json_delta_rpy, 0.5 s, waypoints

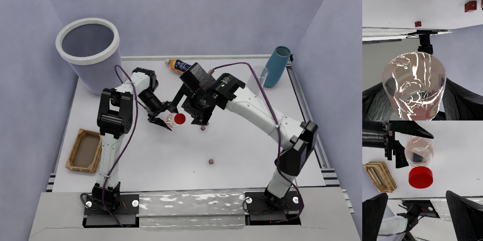R 264 29 243, 39 31 -87, -37 -81 -46, 85. L 300 67 109, -49 -61 -62, 73 -68 8, 60. Camera -171 49 956, 50 -1 -87, -2 -100 0

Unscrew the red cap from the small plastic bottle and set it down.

{"right": {"position": {"x": -3.9, "y": -0.9, "z": -0.9}, "rotation": {"roll": 0.2, "pitch": 1.1, "yaw": -0.1}, "grip": 1.00}, "left": {"position": {"x": -3.0, "y": 0.6, "z": -1.0}, "rotation": {"roll": 0.3, "pitch": 1.2, "yaw": -0.2}, "grip": 0.65}}
